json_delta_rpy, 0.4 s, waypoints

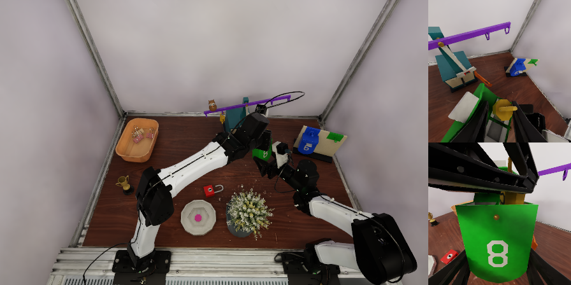R 347 -140 197, 78 61 -12, 61 -79 -2, 70. L 378 -132 281, 67 -55 -50, -49 -83 25, 37. Camera -147 63 894, 62 -1 -79, 0 -100 2

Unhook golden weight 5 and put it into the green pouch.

{"right": {"position": {"x": -0.4, "y": 0.5, "z": 0.2}, "rotation": {"roll": 0.0, "pitch": -0.1, "yaw": 0.2}, "grip": 0.64}, "left": {"position": {"x": -35.8, "y": 40.6, "z": 25.3}, "rotation": {"roll": -1.2, "pitch": -1.1, "yaw": 1.0}}}
